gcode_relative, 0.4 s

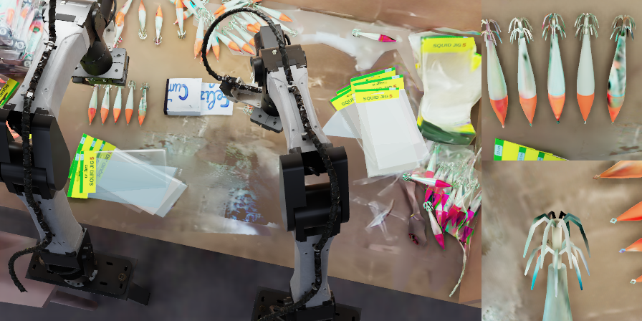R 367 -88 86, -1 0 -100, 97 -23 -1, 14. L 359 252 134, 1 0 -100, 15 -99 0, 59. Camera -75 -114 1168, 30 6 -95, 21 -98 0

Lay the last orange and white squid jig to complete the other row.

T1 G91 G1 X57.7 Y-25.0 Z-3.4 A0.1 B-0.5 C-38.7 S8.5
T2 G91 G1 X0.3 Y0.1 Z0.2 A0.0 B0.1 C-0.2 S60.0
